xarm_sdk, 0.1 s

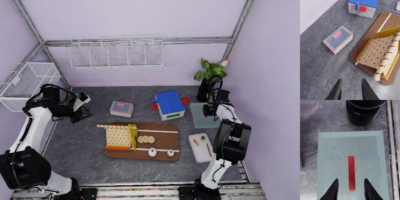R 445 -433 83, 54 -1 -84, -1 -100 0, 40. L 350 254 221, 40 -62 -68, -85 -53 -2, 31. Camera -118 -63 881, 64 -1 -77, -2 -100 -1
right.set_servo_cartesian([445.1, -432.6, 82.9, 179.8, -33.0, -0.6])
right.set_gripper_position(378)
left.set_servo_cartesian([350.1, 254.4, 221.5, -178.6, -47.4, -59.3])
left.set_gripper_position(286)

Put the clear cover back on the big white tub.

right.set_servo_cartesian([456.1, -432.7, 85.7, 180.4, -35.5, 0.7])
right.set_gripper_position(387)
left.set_servo_cartesian([350.2, 254.4, 221.6, -178.7, -47.4, -59.2])
left.set_gripper_position(298)
